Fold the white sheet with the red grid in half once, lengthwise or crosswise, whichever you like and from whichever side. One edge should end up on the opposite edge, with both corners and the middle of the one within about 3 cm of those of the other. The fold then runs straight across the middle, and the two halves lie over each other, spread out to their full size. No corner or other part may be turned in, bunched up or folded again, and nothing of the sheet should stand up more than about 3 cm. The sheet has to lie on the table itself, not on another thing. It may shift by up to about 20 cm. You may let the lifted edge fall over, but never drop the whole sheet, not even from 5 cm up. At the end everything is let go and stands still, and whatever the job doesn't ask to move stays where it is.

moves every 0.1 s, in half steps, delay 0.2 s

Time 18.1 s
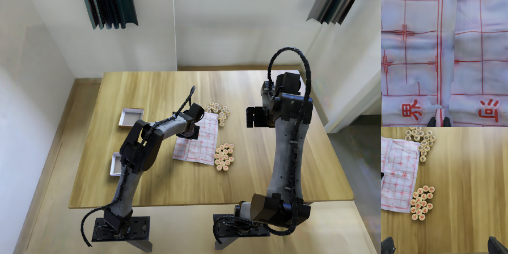C556 R564657365501587548600498501093 L499734396505594534598502480008

L494414531516502490492
L509414534518502487492
L517418537521502487492
L518420535521502487492
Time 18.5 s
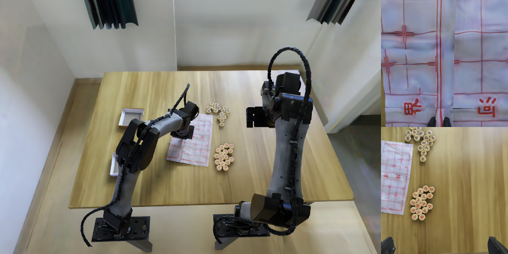C556 R564657365501587548600498501093 L494733395502596529598504481008

L520422537521502487492
L520420537521502487492
L518426535521502487492
L513446527516500490492
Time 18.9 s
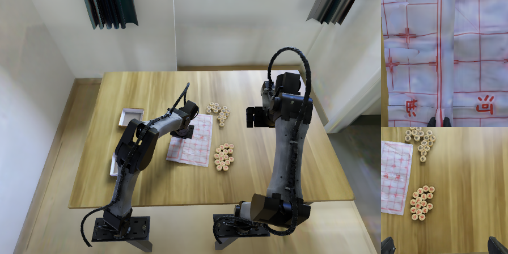C556 R564657365501588548600498501093 L495730396503595531598503480008

L507478516508500494492
L503502508
L500514503
L500514500
